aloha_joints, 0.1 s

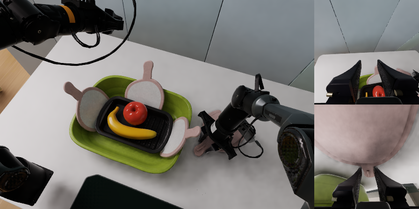R joints 21 125 -71 19 54 49, 286 -130 16, -26 22 -94, -65 -76 0, 34. L joints -16 78 -59 17 22 -28, 411 214 315, 78 -19 -60, -12 -98 16, 39. Camera 24 -58 700, 44 17 -88, 35 -94 0
[-0.284, 1.364, -1.033, 0.296, 0.376, -0.490, 0.39, 0.371, 2.186, -1.238, 0.323, 0.941, 0.849, 0.34]

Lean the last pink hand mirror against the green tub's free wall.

[-0.356, 1.403, -0.952, 0.310, 0.236, -0.602, 0.36, 0.367, 2.099, -1.262, 0.313, 1.044, 0.890, 0.00]
